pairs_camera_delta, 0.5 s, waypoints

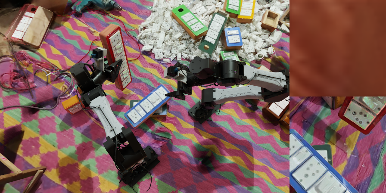R 98 -52 875, -78 13 61, 8 -95 30, 94. L -122 -155 907, 56 -69 46, 82 39 -41, 44. Camera 1073, 0 -31 -95

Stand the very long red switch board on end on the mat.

R: rotation rx=+0.0 ry=-0.1 rz=+0.0 grip=+1 | L: position x=+59 y=-24 z=+14 rotation rx=+14.2 ry=+4.0 rz=+14.9 grip=-44
